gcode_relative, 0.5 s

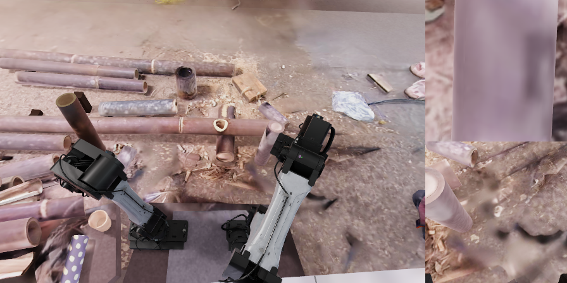R 184 -265 307, 55 -30 -78, -49 -87 -1, 94. L 199 385 22, 47 -13 -87, -30 -95 -1, 54. Camera -184 -1 938, 53 -1 -85, 2 -100 3

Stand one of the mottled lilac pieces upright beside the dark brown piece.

T1 G91 G1 X0.0 Y0.0 Z0.0 A0.0 B0.0 C0.0 S94.3
T2 G91 G1 X1.3 Y7.4 Z87.1 A15.0 B16.7 C-8.9 S13.5
